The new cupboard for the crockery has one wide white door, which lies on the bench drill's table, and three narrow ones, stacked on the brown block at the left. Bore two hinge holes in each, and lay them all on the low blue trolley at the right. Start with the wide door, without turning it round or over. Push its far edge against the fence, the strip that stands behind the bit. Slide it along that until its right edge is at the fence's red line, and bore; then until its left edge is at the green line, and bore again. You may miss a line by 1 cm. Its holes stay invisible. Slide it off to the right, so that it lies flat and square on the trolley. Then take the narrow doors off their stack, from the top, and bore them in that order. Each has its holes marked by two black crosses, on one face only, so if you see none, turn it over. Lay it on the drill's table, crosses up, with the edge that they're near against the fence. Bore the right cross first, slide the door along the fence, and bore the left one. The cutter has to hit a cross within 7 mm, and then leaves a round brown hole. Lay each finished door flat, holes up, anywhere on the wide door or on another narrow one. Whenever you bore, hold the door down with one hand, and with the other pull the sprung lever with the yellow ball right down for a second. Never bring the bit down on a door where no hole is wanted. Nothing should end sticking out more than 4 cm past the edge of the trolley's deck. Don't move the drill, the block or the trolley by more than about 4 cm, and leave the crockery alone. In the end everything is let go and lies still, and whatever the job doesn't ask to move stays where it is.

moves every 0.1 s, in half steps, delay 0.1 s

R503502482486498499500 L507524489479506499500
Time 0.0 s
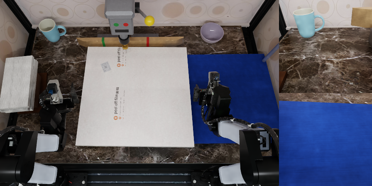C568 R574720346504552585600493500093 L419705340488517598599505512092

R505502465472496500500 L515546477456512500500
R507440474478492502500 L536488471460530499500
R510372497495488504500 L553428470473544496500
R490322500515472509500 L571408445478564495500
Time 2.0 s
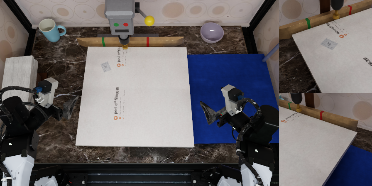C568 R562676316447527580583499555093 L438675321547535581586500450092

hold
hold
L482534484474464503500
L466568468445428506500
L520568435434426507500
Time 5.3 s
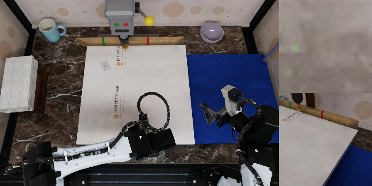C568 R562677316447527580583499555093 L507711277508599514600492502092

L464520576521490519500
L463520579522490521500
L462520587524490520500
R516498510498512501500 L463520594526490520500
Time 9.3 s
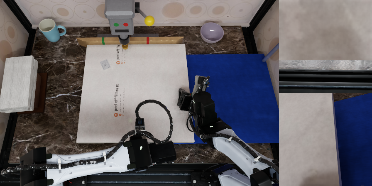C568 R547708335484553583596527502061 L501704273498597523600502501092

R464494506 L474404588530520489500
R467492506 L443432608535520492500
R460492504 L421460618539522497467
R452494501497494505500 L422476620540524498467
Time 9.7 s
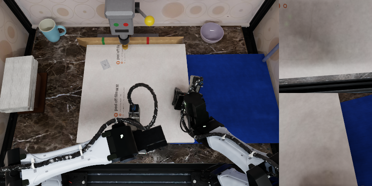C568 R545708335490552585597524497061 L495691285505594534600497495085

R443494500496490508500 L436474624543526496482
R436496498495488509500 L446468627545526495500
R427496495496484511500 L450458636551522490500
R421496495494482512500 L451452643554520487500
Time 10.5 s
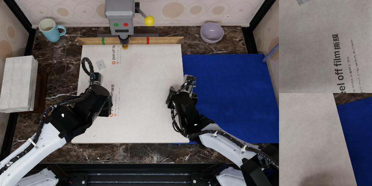C568 R539708336495552586597521492062 L465688322509575566599497490060

R414496492494482512500 L506496660552500478500
R411496492494482512500 L504510654546498481500
R404496493496482514500 L501510628537498483500
R400496491496482514500 L502504604531498485500
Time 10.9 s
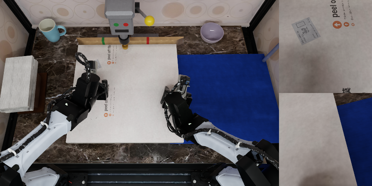C568 R534708336496551586598521493062 L460697342507565576600495495060

R394496490496482514500 L511482571528502487500
R392496490494482515500 L518468550527506489500
R390496491494482515500 L518464535522506490500
R500500500500500500500 L500500500500500500500
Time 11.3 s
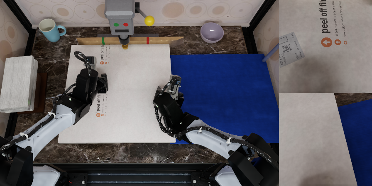C568 R527708337495551586598520493062 L459700349507560580600492497060

R500500500500500500500 L500500500500500500500
R506502495498494504500
R506502495497496503500 L503488507506500498500
R506502495 L504482512509500495500
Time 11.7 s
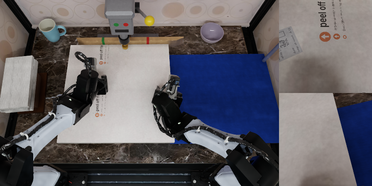C568 R526708337496550586598520493062 L458702348506562578600494497060

R505502496 L504480515509500495500
R505502496 L504480515509500495500
R505502496 L507478515509500495500
R505502496 L507478515509500495500
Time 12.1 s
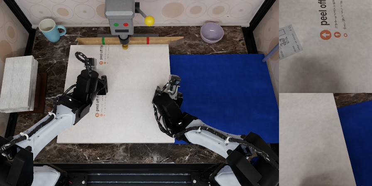C568 R526708337495550586598521494062 L458702348506563578600494497060

R506502495 L507478515509500495500
R506502495 L506480513509500495500
R505502496 L506484511507500497500
R504500499 L503488507
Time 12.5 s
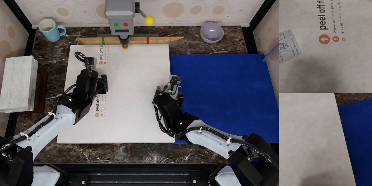C568 R526708336494551586598521495062 L458701349507561579600493497060

L502492506
L501496502
L501496502
hold
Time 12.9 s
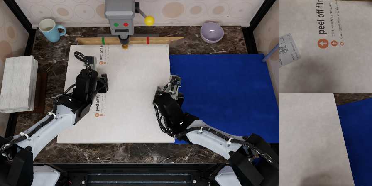C568 R527708336494551586598521494062 L459700349507559580600492497060

hold
hold
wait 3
R495500494498490507500
R489498486493482513500
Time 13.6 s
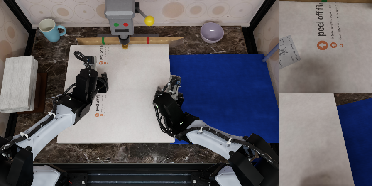C568 R527708336494551585598521495062 L459699350507559580600492497060

R480498485493482513500
R466498489495486509500
R459500494498490507500
R458500498499494506500
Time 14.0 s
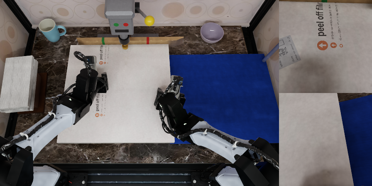C568 R527708335488554584597524498062 L459699350507559580600492497060

R452498501499496506500
R448496503501496507500
R443494503501494507500
R436496500499492508500
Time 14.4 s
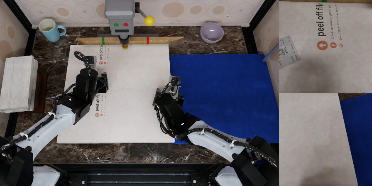C568 R526708335491554584597523496062 L459699350507559580600492497060

R428494500499488508500
R419496499499486511500
R411496498499482514500
R405496497499482514500
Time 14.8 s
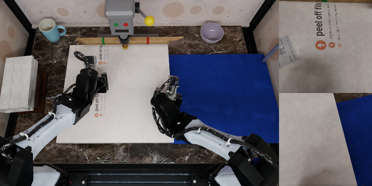C568 R525708335496553585598520492062 L459699349507559580600492497060

R399496497497482515500
R395496495498482517500
R395498495497482518500
R395498495498482520500
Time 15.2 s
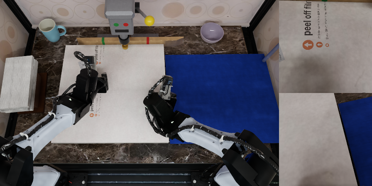C568 R520708335497553585598518493062 L459699349507559580600492497060

R394498493498482520500
R393498492496482521500
R392498490496482521500
R392498490496482521500
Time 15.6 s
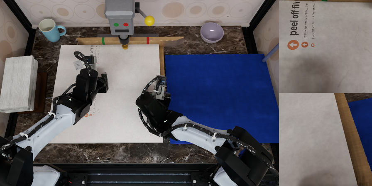C568 R514708336497553585598517493062 L459699349507559580600492497060

R394498490496482521500
R396498489496482521500
R402498490496482521500
R404498490496482521500
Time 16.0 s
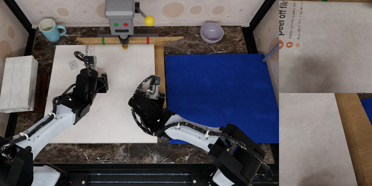C568 R509708336497553585598517493062 L459699349507559580600492497060

R414498490496482521500
R419498489496482521500
R424498489496482521500
R424498489498482520500
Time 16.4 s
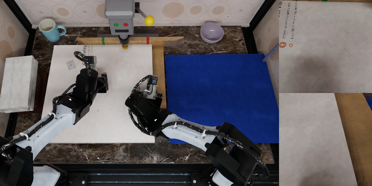C568 R507708336497553585598517493062 L459699349507559580600492497060

R456496490498482520500
R484494490498482520500
R505496491498482520500
R524496491497484518500
R516494497500490513500
R501492502500494510500
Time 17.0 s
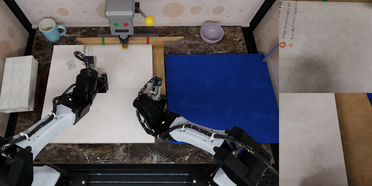C568 R510708334489555583597523498062 L459699349507559580600492497060

R483492501502494509500
R480492501503494507500
R482492499503494507500
R482492499503494507500
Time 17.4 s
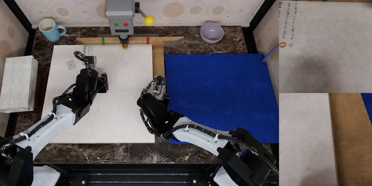C568 R512708334488555582597523499062 L459699349507559580600492497060

R486494501503496507500
R490496500502498506500
R496498501
hold
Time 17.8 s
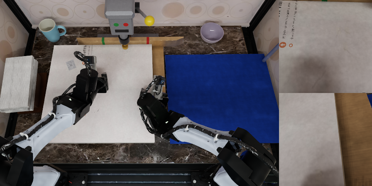C568 R510707334485554583596526501062 L459699349507559580600492497060

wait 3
R494504502
R487506503500504500500
R473504504
R457504504
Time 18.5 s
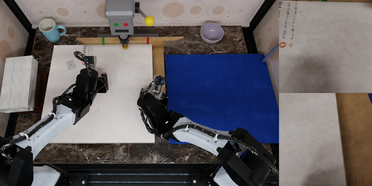C568 R509708334484554583596527501062 L459699349507559580600492497060

R454496507
R461494506
R454494504
R447494502
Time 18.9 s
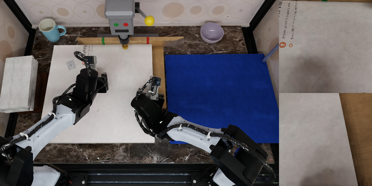C568 R507708335489553584597525497062 L459699349507559580600492497060

R440494502501494504500
R432494501499490506500
R425494499499488508500
R416494498498486510500
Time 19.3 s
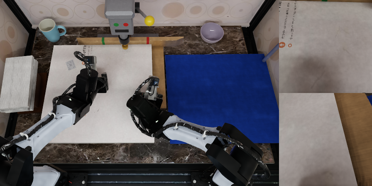C568 R506708335495552585597522493062 L459699349507559580600492497060

R418496497497484513500
R419496496497484513500
R429496495497484513500
R434496494497484513500
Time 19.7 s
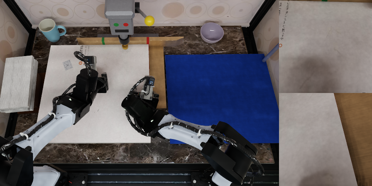C568 R503708336495552585598521493062 L459699349507559580600492497060

R437496495496484514500
R438496496496484514500
R468494495496484514500
R499492496497484513500
R519494495497484513500
R537494495496488511500
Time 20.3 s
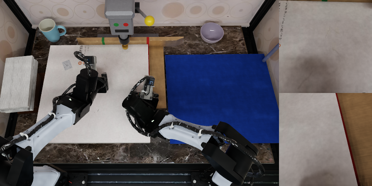C568 R503708335491553585597523496062 L459699349507559580600492497060

R528492500499492506500
R514492504
R498492501
R496492501
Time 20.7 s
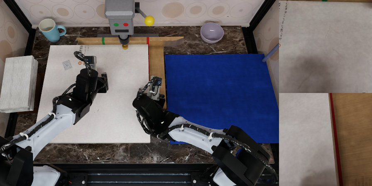C568 R507708334486553583596527499062 L459699349507559580600492497060

R498494501
R500494500
R501494502
R501494502
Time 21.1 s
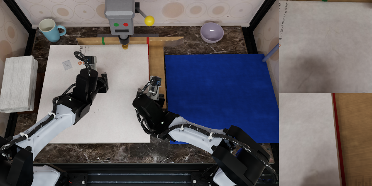C568 R507708334485553583596527500062 L459699349507559580600492497060

hold
hold
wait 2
R515488493492500491500
R527476486488500482500
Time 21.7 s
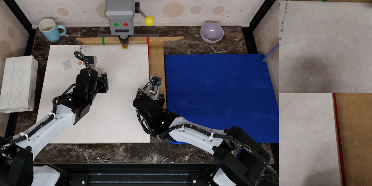C568 R507707334485553583596527501062 L459699349507559580600492497060

R529416492496500480500
R521358504506500482500
R516326510518500481500
R522324511523500474500
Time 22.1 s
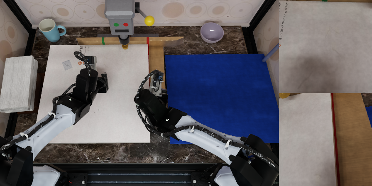C568 R509693334486553584597523503062 L459699349507559580600492497060

R525342505522500464500
R525352503523500458500
R520348502524498460500
R513340500528494465500
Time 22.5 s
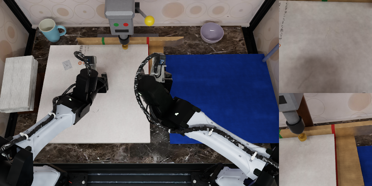C568 R511665337489541591599513506062 L459699349507559580600492497060

R506340513527494473500
R500344528526496481500
R503400552517502486500
R502464573504506486500
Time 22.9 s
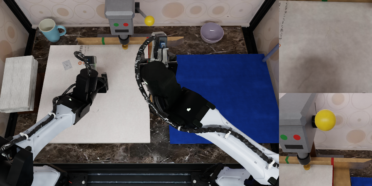C568 R511636339488526596599505511062 L459699349507559580600492497060

R498520561496506485500
R486528537493500488500
R483514511495496494500
R487500503
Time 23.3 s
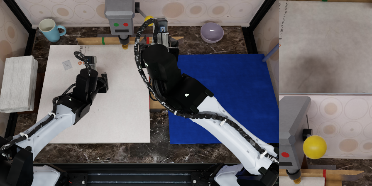C568 R513636348493526596600500507062 L459699349507559580600492497060

R487500503
R488498502
R490502503
R493508503
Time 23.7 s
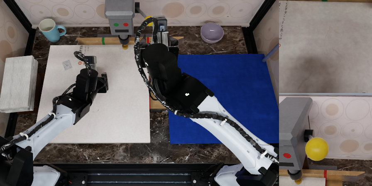C568 R513635348492526596600500508062 L459699349507559580600492497060

R494510502
R496506501
hold
R499496498
